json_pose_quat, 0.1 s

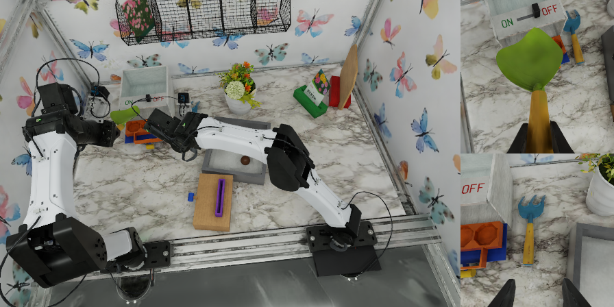R 358 125 151, 74 -1 -67, -6 -100 -5, 49. L 300 328 240, 55 -16 -82, -29 -96 -1, 23. Camera -170 22 860, 51 -3 -86, -9 -100 -3
{"right": {"position": [0.358, 0.125, 0.151], "rotation": [0.014, -0.914, 0.037, -0.403], "gripper": 0.049}, "left": {"position": [0.300, 0.328, 0.240], "rotation": [0.040, 0.944, -0.142, 0.295], "gripper": 0.023}}

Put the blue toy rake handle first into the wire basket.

{"right": {"position": [0.364, 0.156, 0.094], "rotation": [-0.021, -0.914, 0.037, -0.402], "gripper": 0.050}, "left": {"position": [0.295, 0.325, 0.239], "rotation": [0.049, 0.945, -0.148, 0.287], "gripper": 0.000}}
